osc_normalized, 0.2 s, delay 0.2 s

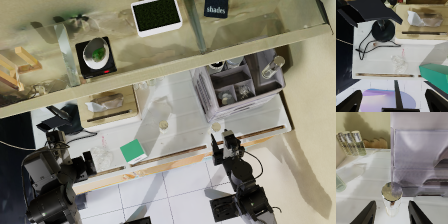R 254 -189 115, 94 5 -35, 5 -100 0, 46. L 271 268 260, 45 2 -89, 3 -100 0, 92. Camera 161 15 1096, 21 -5 -98, -24 -97 0

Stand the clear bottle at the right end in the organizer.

[0.031, 0.001, -0.021, -0.002, 0.005, 0.010, -0.04, 0.000, 0.000, 0.000, 0.000, 0.000, 0.000, -1.00]
